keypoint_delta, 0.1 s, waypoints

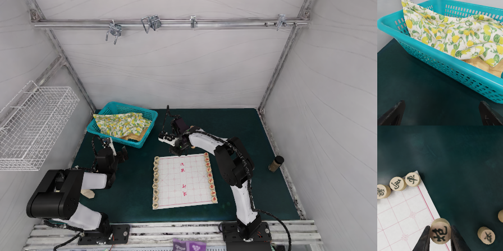R -87 804 503, -47 86 19, 36 -1 93, 25. L -391 793 496, -23 42 88, 97 -1 26, 93. Camera 872, 0 77 64, 100 0 0

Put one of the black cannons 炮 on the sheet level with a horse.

R483498469493493519493491509 L500500500500500500500499500
